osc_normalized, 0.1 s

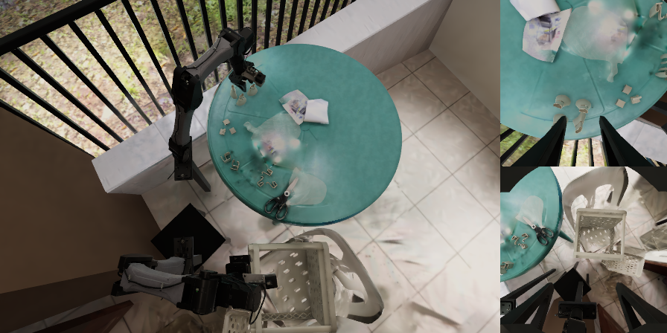R 275 -268 314, 44 3 -90, 3 -100 -2, 92. L 316 487 174, 28 -22 -93, -61 -79 0, 48. Camera 279 -166 1180, 2 27 -96, 100 -7 0

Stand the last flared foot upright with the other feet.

[0.000, 0.000, 0.000, 0.000, 0.000, 0.000, -1.00, 0.000, 0.000, 0.000, 0.000, 0.000, 0.000, -0.05]
